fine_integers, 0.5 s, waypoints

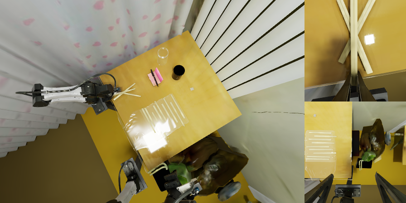R 278 -357 306, 48 0 -88, 1 -100 1, 92. L 128 275 20, 25 -5 -97, -22 -97 -1, 11. Camera 295 -54 1004, 8 14 -99, 87 -49 0
27817,-35679,30648,30356,206,7762,9180,12830,27502,2028,30769,-3484,3986,1146

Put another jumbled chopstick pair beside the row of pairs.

27825,-35677,30655,30355,209,7768,9180,17742,18827,5815,27976,-10627,4990,524
